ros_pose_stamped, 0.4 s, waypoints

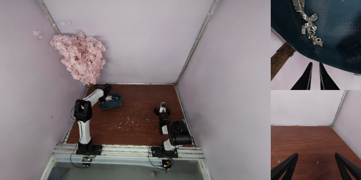R 363 -318 111, 97 -13 -22, -12 -99 7, 93. L 449 309 92, 21 53 -82, -94 -13 -33, 19. Camera -101 -86 930, 63 3 -77, 3 -100 -1
right_pose: {position: {x: 0.3627, y: -0.3178, z: 0.1108}, orientation: {x: 0.782, y: -0.024, z: 0.619, w: 0.066}}
right_gripper: {position: 0.0927}
left_pose: {position: {x: 0.4490, y: 0.3094, z: 0.0921}, orientation: {x: -0.748, y: 0.592, z: 0.086, w: 0.287}}
left_gripper: {position: 0.0192}

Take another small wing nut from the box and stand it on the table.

left_pose: {position: {x: 0.4516, y: 0.3154, z: 0.0247}, orientation: {x: -0.757, y: 0.573, z: 0.044, w: 0.311}}
left_gripper: {position: 0.0187}
